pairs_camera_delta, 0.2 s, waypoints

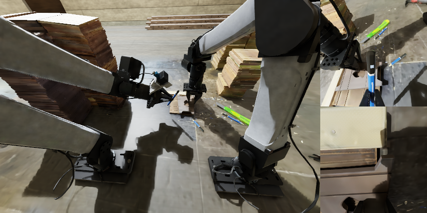R 166 -27 544, 5 76 65, 98 9 -18, 26. L 42 -34 429, 93 19 33, -3 90 -44, 7. Camera 418, -3 -68 -73

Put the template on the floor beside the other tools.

R: position x=+36 y=+0 z=-32 rotation rx=+0.8 ry=-7.3 rz=-5.5 grip=-26 | L: position x=-10 y=+20 z=+10 rotation rx=-4.8 ry=-12.3 rz=+8.3 grip=-7
